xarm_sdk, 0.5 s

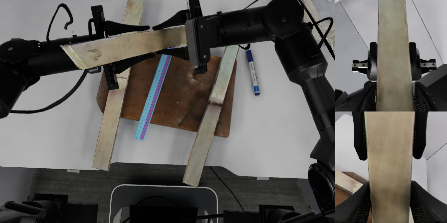R 361 13 338, 4 89 -45, 86 19 47, 38. L 339 42 369, 26 -96 -8, 87 19 46, 41. Camera 102 -9 859, 22 1 -98, 4 -100 0
right.set_servo_cartesian([361.4, 12.8, 337.7, 133.9, -49.6, 140.9])
right.set_gripper_position(322)
left.set_servo_cartesian([338.9, 42.1, 368.8, 100.3, 61.8, 24.0])
left.set_gripper_position(354)

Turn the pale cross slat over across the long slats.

right.set_servo_cartesian([361.4, 10.6, 335.6, 134.4, -49.3, 140.6])
right.set_gripper_position(0)
left.set_servo_cartesian([338.8, 44.8, 368.5, 100.8, 61.7, 24.7])
left.set_gripper_position(613)
